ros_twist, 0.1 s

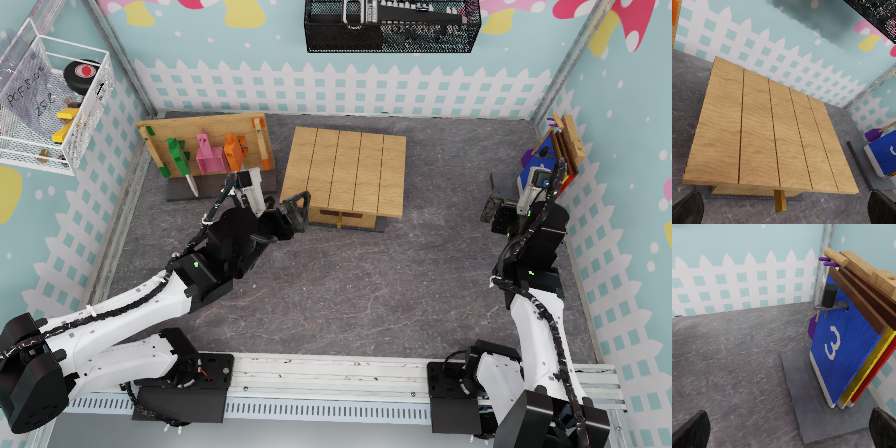R 327 -377 217, 92 -22 -33, -22 -98 3, 95. L 292 93 237, 88 -40 -26, -20 -81 55, 95. Camera -139 -19 922, 48 2 -87, 4 -100 0

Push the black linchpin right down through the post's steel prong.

right_twist: {linear: {x: 0.000, y: 0.000, z: 0.000}, angular: {x: 0.00, y: 0.00, z: 0.00}}
right_gripper: {position: 0.095}
left_twist: {linear: {x: -0.023, y: 0.109, z: -0.024}, angular: {x: 0.62, y: -0.24, z: 0.29}}
left_gripper: {position: 0.096}
